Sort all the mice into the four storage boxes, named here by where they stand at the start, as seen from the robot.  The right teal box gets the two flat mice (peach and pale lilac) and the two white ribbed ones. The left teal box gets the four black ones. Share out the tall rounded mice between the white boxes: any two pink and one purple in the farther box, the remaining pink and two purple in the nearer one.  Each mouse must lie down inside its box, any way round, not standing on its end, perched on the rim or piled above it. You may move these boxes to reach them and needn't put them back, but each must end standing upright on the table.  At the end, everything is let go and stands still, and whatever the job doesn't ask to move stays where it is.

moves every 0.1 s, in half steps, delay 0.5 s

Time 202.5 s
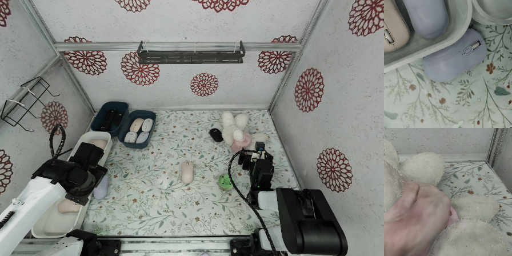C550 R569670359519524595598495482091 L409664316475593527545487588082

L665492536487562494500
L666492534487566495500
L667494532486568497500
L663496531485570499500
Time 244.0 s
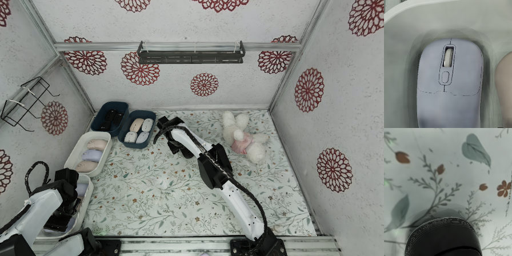C550 R490688379523592532587466535076 L372682292449585486500516599065

R655470461528536529500 L642484541504518495500
R647472460533534528500 L640488553510518495500
R641470460534532529500 L642488562513520494500
R640470457536532530500 L643490569513524492500
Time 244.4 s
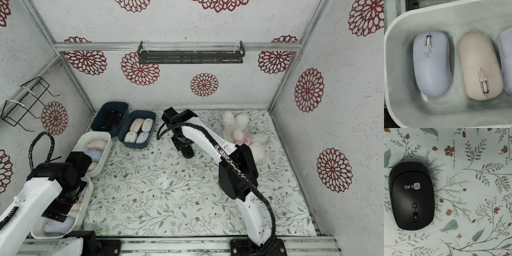C550 R504665366519590539591469528084 L388665299447585497518514597084

R642472456537532528500 L648492575512528489500
R643476454536530523500 L646492578512532489500
R641478454536526519500 L648492581512534489500
R639480453535524516500 L647490583512538489500
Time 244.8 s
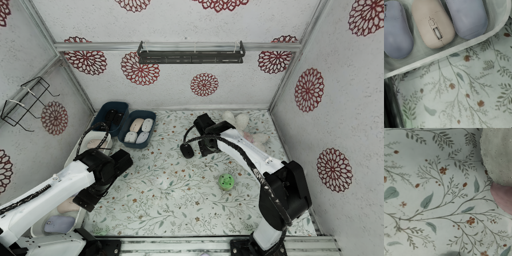C550 R532663356520588544597475506084 L412664309447584509537514592084

R637480452533522514500 L648490587511542491500
R620482459531516509500 L648488587511546493500
R601484465530510506500 L648488587510548495500
R569488477524502504500 L648488587510550495500
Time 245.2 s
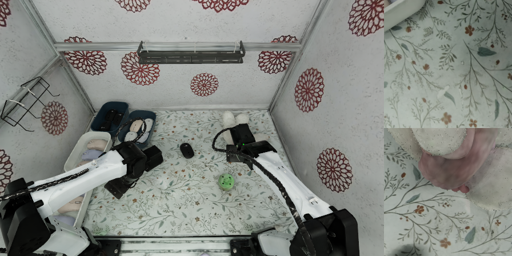C550 R559661346523582553597487479084 L436664322453585523553507584084

R551488486521498501500 L648488587510550495500
R521488501517492500500 L645496588508550494500
R502488507515488499500 L641506587508550496500
R492490510511488499500 L617526579504542499500
